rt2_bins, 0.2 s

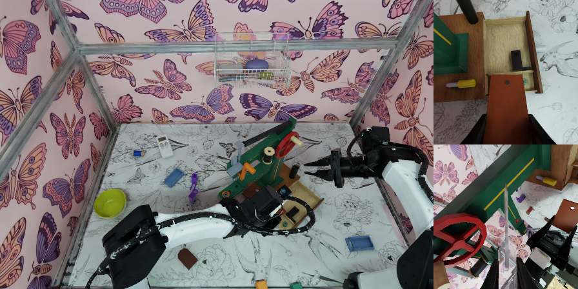R 312 -195 254, 28 84 -46, -73 -13 -67, 18. L 231 -89 118, 40 -51 -76, -82 -58 -4, 44. Camera -108 70 880, 64 1 -77, 0 -100 -2

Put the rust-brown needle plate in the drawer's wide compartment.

0 137 125 130 128 143 119 244 135 119 123 127 127 130 166
